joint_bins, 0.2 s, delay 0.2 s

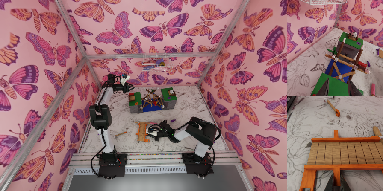R joints 53 103 25 44 -25 -20, 171 42 20, 12 85 -51, 99 -10 6, 9. L joints 1 118 106 -35 66 30, 496 164 259, 30 -91 -29, -90 -37 24, 29. Camera -121 73 886, 64 0 -77, -2 -100 -1

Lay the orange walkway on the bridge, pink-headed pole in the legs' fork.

128 110 131 107 127 127 0 128 128 128 128 128 128 83
